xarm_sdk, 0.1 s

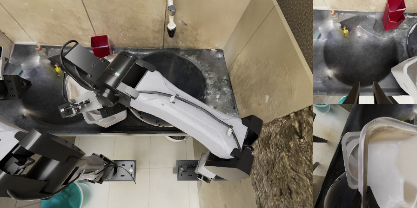R 198 165 262, 25 39 -89, 84 37 40, 7. L 253 426 265, 63 0 -77, 0 -100 1, 21. Camera -5 14 701, 40 -2 -92, -1 -100 2
right.set_servo_cartesian([197.6, 165.0, 262.0, 155.5, -13.4, 120.1])
right.set_gripper_position(61)
left.set_servo_cartesian([253.4, 426.1, 265.4, 179.5, -39.4, 0.6])
left.set_gripper_position(196)

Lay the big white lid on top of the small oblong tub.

right.set_servo_cartesian([191.3, 179.9, 273.4, 152.8, -15.4, 124.7])
right.set_gripper_position(0)
left.set_servo_cartesian([253.3, 426.1, 265.5, 179.5, -39.4, 0.6])
left.set_gripper_position(204)
